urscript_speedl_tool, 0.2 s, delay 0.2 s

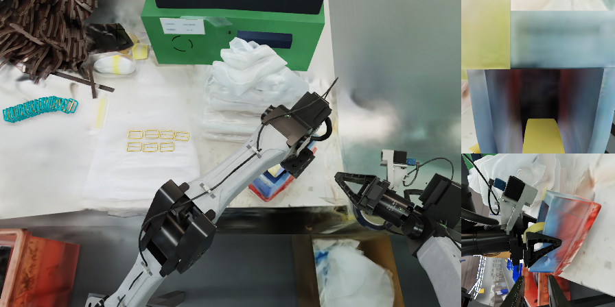R 244 597 193, -72 27 64, 39 92 5, 26. L 144 667 271, 20 97 16, 72 -3 -69, 66. Camera 743, 0 92 39, 100 0 0

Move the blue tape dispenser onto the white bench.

speedl(in_tool([-0.001, -0.004, 0.002, 0.05, -0.02, -0.06]), a=5) # right
rq_move(186) # right
speedl(in_tool([-0.006, 0.002, 0.028, 0.02, 0.00, 0.00]), a=5) # left
rq_move(185) # left
